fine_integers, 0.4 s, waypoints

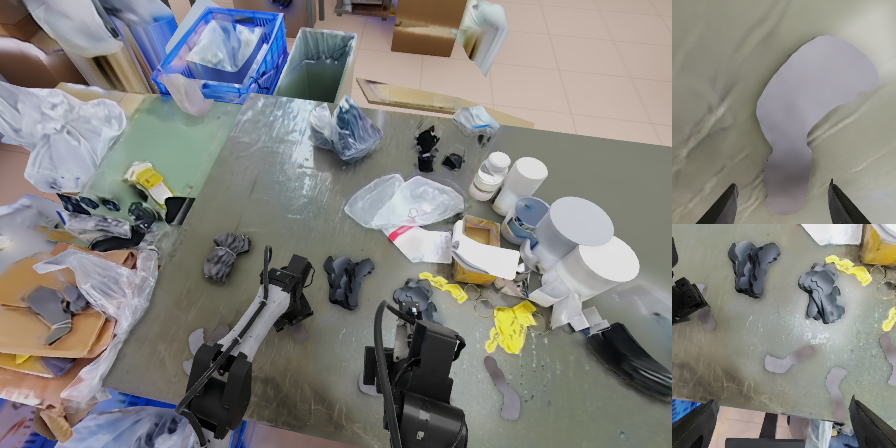R 278 -204 310, 49 0 -87, 2 -100 1, 92. L 413 45 25, -3 1 -100, 55 -84 -2, 60. Camera 144 -96 963, 54 4 -84, 7 -100 0
27823,-20413,31033,30388,294,7929,9180,41258,4456,2476,-29963,-8951,404,5988

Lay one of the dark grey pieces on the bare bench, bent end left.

27833,-20414,31048,30384,293,7941,9180,41408,4492,551,-30012,-8930,350,6023
